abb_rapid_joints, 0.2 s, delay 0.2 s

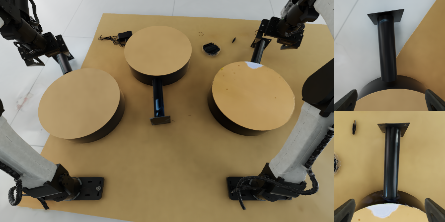R joints -10 129 127 -67 4 12, 508 -409 152, 34 -12 -93, -38 -93 -2, 94. L joints 12 117 107 -62 -5 -16, 453 422 143, 29 15 -95, 48 -88 0, 94. Camera 31 -14 572, 41 1 -91, 0 -100 -1
T_ROB_R: MoveAbsJ [-9.7,128.8,126.8,-67.3,3.6,11.9], vmax, fine, tool0;
T_ROB_R: g_MoveTo 94.0;
T_ROB_L: MoveAbsJ [11.9,116.7,106.8,-61.9,-5.0,-15.6], vmax, fine, tool0;
T_ROB_L: g_MoveTo 94.0;

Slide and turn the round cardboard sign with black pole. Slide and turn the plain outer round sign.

T_ROB_R: MoveAbsJ [-9.4,133.9,133.7,-71.3,4.7,13.8], vmax, fine, tool0;
T_ROB_L: MoveAbsJ [12.1,120.2,110.5,-62.0,-6.0,-17.5], vmax, fine, tool0;
